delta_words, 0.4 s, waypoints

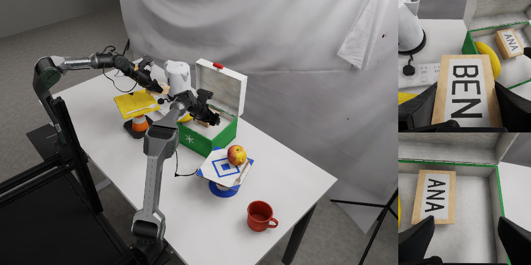R 44 880 1048, 45 79 42, 77 -10 -64, 83. L -191 801 1172, 61 75 24, 54 -18 -82, 65. Camera 1037, 0 68 74, 100 0 0

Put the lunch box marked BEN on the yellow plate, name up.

R left 21 down 13 away 46 tipaway 7 ccw 3 tipleft 2 L left 71 down 16 away 18 tipaway 7 cw 5 tipright 5 close 12
